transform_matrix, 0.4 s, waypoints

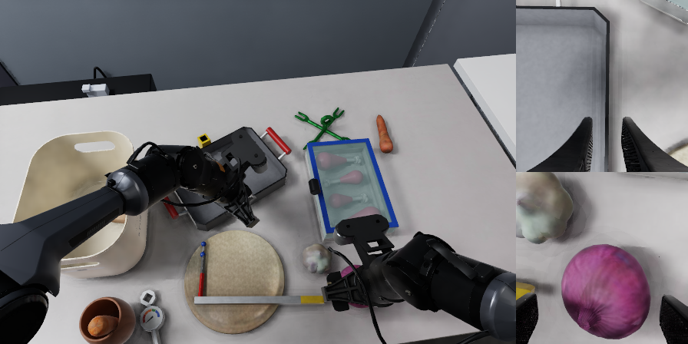R 174 -222 57, 16 2 -99, 4 -100 -1, 87. L 375 -50 61, 24 -44 -87, -90 -44 -2, 20. Camera 60 -30 639, 53 -7 -85, -14 -99 0
right matrix: 0.986 0.042 0.162 0.174 0.040 -0.999 0.018 -0.222 0.163 -0.011 -0.987 0.057; gripper: 0.087
left matrix: 0.372 -0.898 0.236 0.375 -0.782 -0.440 -0.442 -0.050 0.501 -0.019 -0.865 0.061; gripper: 0.020

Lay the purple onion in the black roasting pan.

right matrix: 0.986 0.030 0.162 0.177 0.029 -1.000 0.006 -0.225 0.163 -0.001 -0.987 0.039; gripper: 0.086
left matrix: 0.385 -0.893 0.232 0.375 -0.780 -0.450 -0.435 -0.044 0.493 -0.014 -0.870 0.059
